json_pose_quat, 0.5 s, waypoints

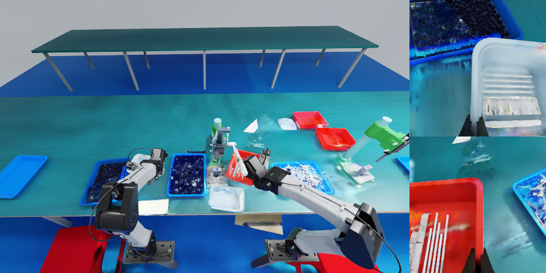R 303 -192 184, 69 -24 -69, -38 -92 -7, 6. L 326 401 105, 26 67 -69, 96 -22 15, 6. Camera -107 59 876, 68 0 -74, -1 -100 -1
{"right": {"position": [0.303, -0.192, 0.184], "rotation": [0.048, 0.897, -0.194, 0.393], "gripper": 0.006}, "left": {"position": [0.326, 0.401, 0.105], "rotation": [0.186, -0.700, -0.596, -0.347], "gripper": 0.006}}

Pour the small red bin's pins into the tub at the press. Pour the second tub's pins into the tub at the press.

{"right": {"position": [0.226, -0.142, 0.196], "rotation": [0.033, 0.877, 0.238, 0.417], "gripper": 0.000}, "left": {"position": [0.325, 0.401, 0.104], "rotation": [0.186, -0.701, -0.595, -0.346], "gripper": 0.000}}
